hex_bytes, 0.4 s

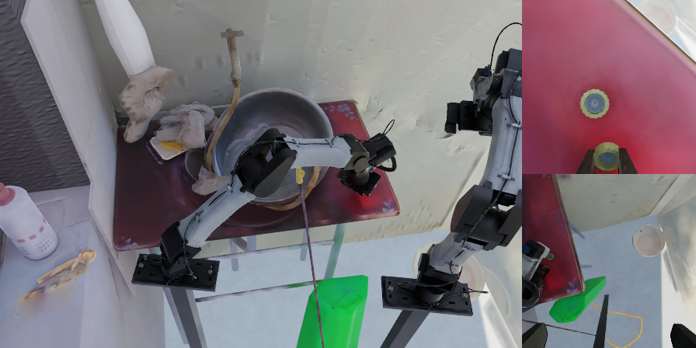R 479 776 759, 3 89 46, 99 2 -11, 92. L 285 1069 816, 24 92 32, 78 1 -63, 18. Camera 1087, 0 78 63, 100 0 0

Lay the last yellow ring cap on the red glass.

80080080080080080000080C8047F480880B7FF5D2
